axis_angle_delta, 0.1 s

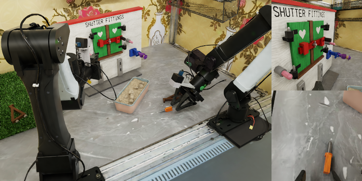R 146 -150 33, 5 76 -65, 100 -9 -2, 33. L 362 78 195, 70 -71 10, -71 -70 -1, 0. Camera -355 291 545, 73 -39 -56, -47 -88 0

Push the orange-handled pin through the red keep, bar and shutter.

right position: 1.2 0.5 -0.9; rotation: -0.41 -0.55 -0.72 2.7; gripper: 3.4
left position: 0.0 0.0 0.0; rotation: 0.56 0.77 0.30 0.1
